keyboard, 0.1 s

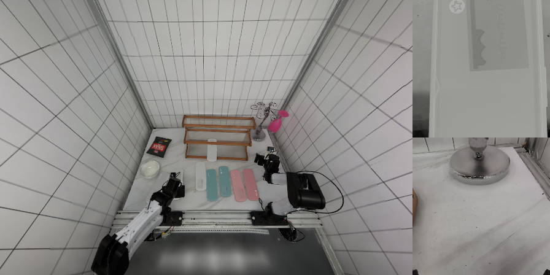R 419 799 509, 17 41 90, 98 1 -19, 93. L -207 874 295, -1 85 52, 100 0 3, 91. Camera 889, 0 76 65, 100 0 0

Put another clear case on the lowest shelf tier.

L> x40
